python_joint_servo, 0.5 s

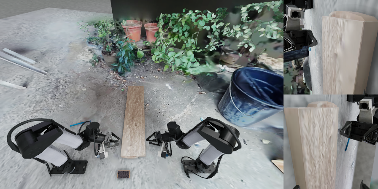R joints 44 96 15 52 -47 -111, 138 -94 66, -9 94 -33, -1 33 94, 61. L joints -40 91 11 48 51 112, 133 117 62, -8 -94 -34, -4 34 -94, 67. Camera -125 -29 823, 67 -1 -74, 0 -100 2
right.servo_j([0.773, 1.675, 0.262, 0.901, -0.819, -1.936])
right.gripper.move(0.061)
left.servo_j([-0.698, 1.596, 0.198, 0.838, 0.888, 1.947])
left.gripper.move(0.067)

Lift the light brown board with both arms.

right.servo_j([0.796, 1.780, 0.302, 0.887, -0.810, -1.940])
left.servo_j([-0.719, 1.705, 0.251, 0.818, 0.867, 1.945])
left.gripper.move(0.066)
